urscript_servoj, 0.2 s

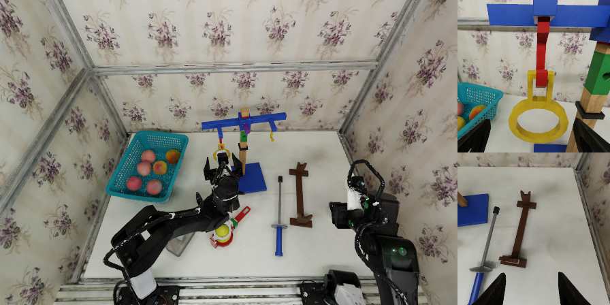R joints -10 38 53 -57 -6 -6, 210 -321 242, 75 -1 -66, -1 -100 0, 53. L joints -49 102 56 49 -59 0, 400 57 247, 98 17 2, 17 -98 3, 87. Camera -113 27 923, 63 0 -78, -2 -100 -1
servoj([-0.1713, 0.6691, 0.9183, -0.9917, -0.1042, -0.0988]) # right
rq_move(111) # right
servoj([-0.8600, 1.7809, 0.9767, 0.8551, -1.0318, 0.0076]) # left
rq_move(19) # left

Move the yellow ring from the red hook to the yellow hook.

rq_move(110) # right
servoj([-0.8458, 1.8023, 0.9998, 0.8287, -1.0012, 0.0087]) # left
rq_move(23) # left
